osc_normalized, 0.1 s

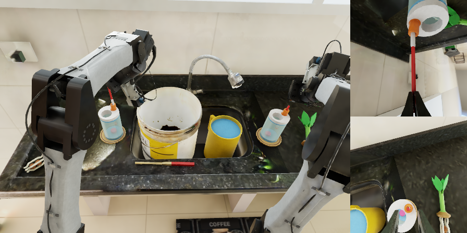R 442 -464 237, 72 -24 -65, -34 -94 -2, 27. L 478 186 256, 44 58 -68, -82 57 -4, 5. Camera -120 6 702, 70 -6 -71, -4 -100 4

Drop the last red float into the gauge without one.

[0.000, 0.000, 0.000, 0.000, 0.000, 0.000, 0.39, 0.002, -0.001, -0.015, 0.003, 0.007, 0.000, 1.00]
